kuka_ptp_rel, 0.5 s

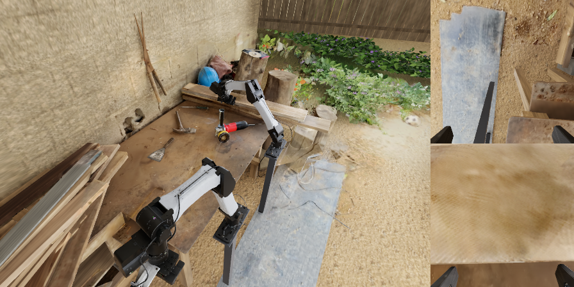R joints -12 135 120 -60 44 71, 473 -531 124, 4 -71 -70, -100 -3 -3, 93. L joints 79 107 108 -83 -2 -17, 68 678 208, -1 13 -99, 100 10 0, 92. Camera -208 813 929, 40 -66 -63, -86 -51 0

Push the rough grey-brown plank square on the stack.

R: PTP_REL {A1 -0.01, A2 -0.12, A3 -0.08, A4 0.14, A5 -0.21, A6 -0.10}
R: GRIP(93.8)
L: GRIP(92.5)
